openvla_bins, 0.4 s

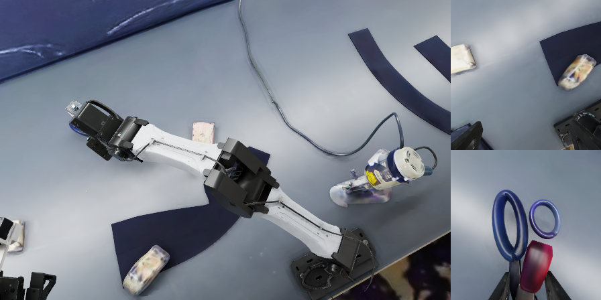R -320 -42 825, -51 -11 85, 59 -77 25, 38. L -347 223 533, 3 10 99, 100 7 -4, 94. Camera 801, 0 -39 -92

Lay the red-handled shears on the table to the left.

126 134 139 128 128 127 0 128 128 128 128 128 128 254
